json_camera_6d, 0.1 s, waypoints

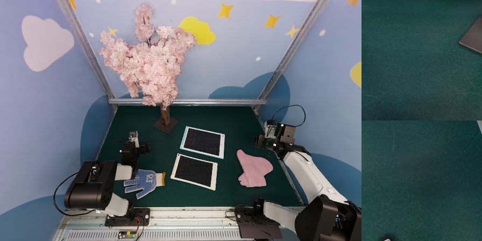R 444 108 744, 12 -3 99, 98 15 -12, 52. L -258 128 826, -8 -46 89, 100 -5 6, 95. Camera 799, 1 -64 -77
{"right": {"position": [0.444, 0.108, 0.744], "rotation": [0.145, -0.988, -0.048, 0.982, 0.150, -0.116], "gripper": 0.052}, "left": {"position": [-0.258, 0.128, 0.826], "rotation": [-0.013, -0.888, -0.459, 0.997, -0.048, 0.064], "gripper": 0.095}}

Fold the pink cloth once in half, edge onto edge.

{"right": {"position": [0.467, 0.150, 0.718], "rotation": [0.168, -0.934, 0.317, 0.985, 0.144, -0.096], "gripper": 0.051}, "left": {"position": [-0.258, 0.128, 0.826], "rotation": [-0.013, -0.888, -0.459, 0.997, -0.048, 0.064], "gripper": 0.095}}
